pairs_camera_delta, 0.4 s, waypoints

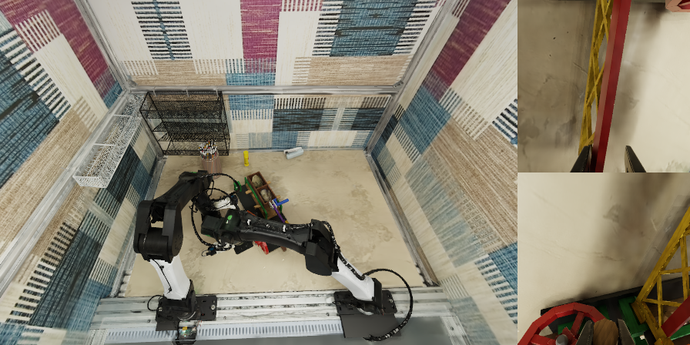R -59 248 831, 10 33 94, -44 -83 34, 19. L -159 206 875, 35 74 58, 33 48 -81, 27. Camera 889, 0 -63 -78

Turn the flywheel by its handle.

R: position x=+12 y=+9 z=-38 rotation rx=+0.2 ry=+0.0 rz=+0.6 grip=-3 | L: position x=+0 y=+0 z=+0 grip=+1
